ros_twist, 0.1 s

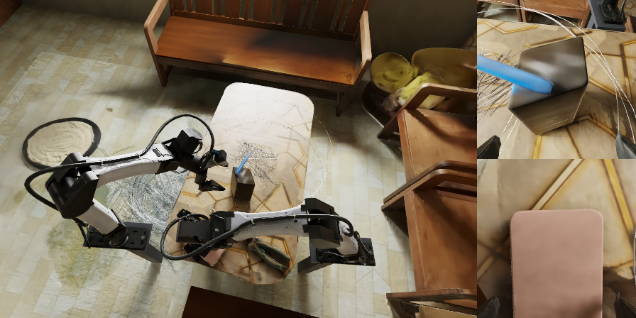R -7 95 347, 9 30 -95, 83 -55 -10, 91. L 202 42 407, -9 -82 -57, -99 2 12, 91. Camera -180 -16 1241, 48 1 -88, 6 -100 2

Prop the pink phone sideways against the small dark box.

right_twist: {linear: {x: -0.001, y: -0.006, z: -0.038}, angular: {x: -0.04, y: 0.01, z: 0.02}}
right_gripper: {position: 0.092}
left_twist: {linear: {x: 0.000, y: 0.000, z: 0.000}, angular: {x: 0.00, y: 0.00, z: 0.00}}
left_gripper: {position: 0.092}
